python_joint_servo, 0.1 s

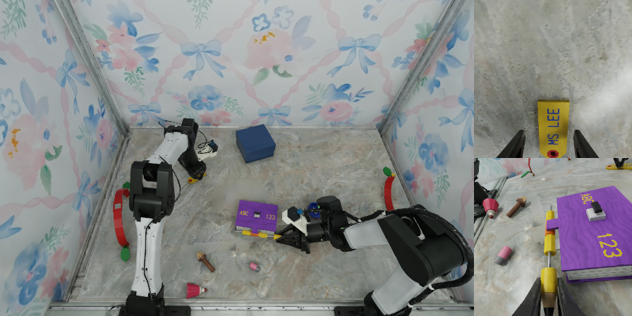R joints 21 97 26 23 -57 -28, 224 -63 38, 2 91 -41, 96 -14 -25, 16. L joints -7 136 116 -63 5 42, 487 230 21, 10 -10 -99, -76 -65 -1, 49. Camera -119 70 881, 62 0 -78, 0 -100 0
right.servo_j([0.373, 1.689, 0.448, 0.394, -0.998, -0.491])
right.gripper.move(0.016)
left.servo_j([-0.122, 2.379, 2.028, -1.092, 0.090, 0.735])
left.gripper.move(0.049)

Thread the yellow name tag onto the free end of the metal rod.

right.gripper.move(0.009)
left.servo_j([-0.128, 2.382, 2.009, -1.075, 0.091, 0.741])
left.gripper.move(0.050)
